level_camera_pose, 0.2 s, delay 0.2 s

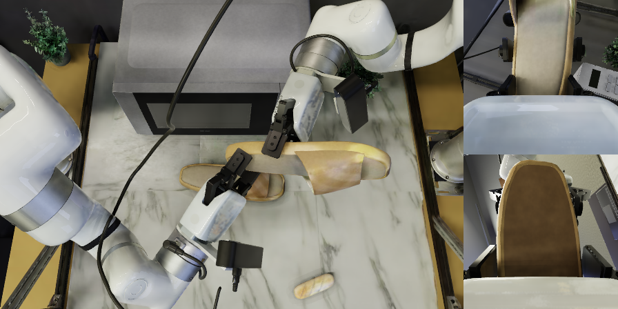R 76 631 203, -39 16 -91, 34 94 3, 88. L 30 645 213, 58 -24 78, 34 94 3, 63. Camera 972, 0 94 33, 100 0 0
R519658301461516409534594503088 L508661303558476578534594503063

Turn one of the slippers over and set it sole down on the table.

R527654318465519408531595508088 L508661303558476578534594503035
